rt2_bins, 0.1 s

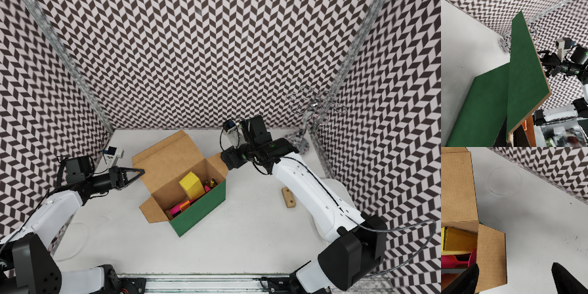R 388 -91 243, 56 41 -72, 61 -79 2, 81. L 321 230 216, 40 -91 -14, -36 -29 89, 4. Camera -42 -53 797, 64 0 -77, 0 -100 -1

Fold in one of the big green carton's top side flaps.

0 135 120 127 129 127 129 26 128 128 128 128 128 128 255
